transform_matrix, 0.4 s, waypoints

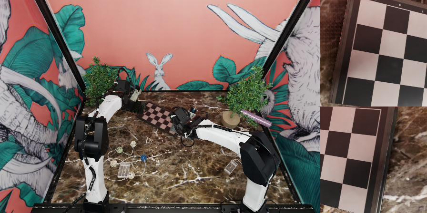R 372 -51 104, 56 0 -83, -36 -90 -25, 66. L 500 183 110, 40 -36 -84, -38 -90 21, 92. Camera -116 55 880, 64 0 -77, 0 -100 0
right matrix: 0.747 -0.365 0.557 0.372 -0.440 -0.898 0.003 -0.051 0.499 -0.247 -0.831 0.104; gripper: 0.066
left matrix: 0.836 -0.377 0.399 0.500 -0.234 -0.903 -0.361 0.183 0.496 0.208 -0.843 0.110; gripper: 0.092

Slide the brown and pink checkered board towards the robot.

right matrix: 0.752 -0.347 0.560 0.401 -0.433 -0.901 0.024 -0.047 0.496 -0.261 -0.828 0.060; gripper: 0.065
left matrix: 0.817 -0.391 0.425 0.542 -0.241 -0.900 -0.364 0.171 0.524 0.194 -0.829 0.067; gripper: 0.093
